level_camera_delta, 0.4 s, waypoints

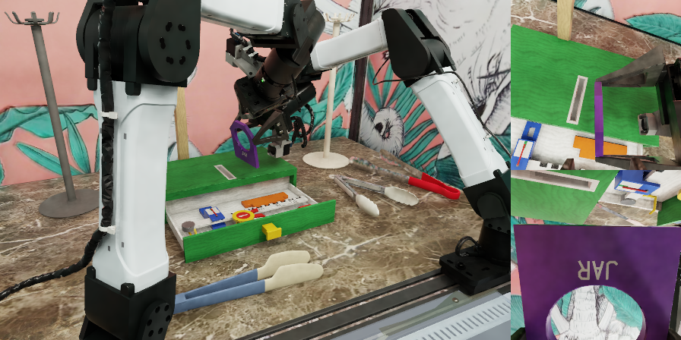R -19 238 776, -73 42 -53, 61 6 -79, 80. L -8 172 720, -34 63 69, 78 -23 58, 36. Camera 410, 0 38 92, 100 0 0

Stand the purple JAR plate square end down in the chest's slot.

R499498500500499501458 L481538542500501500499
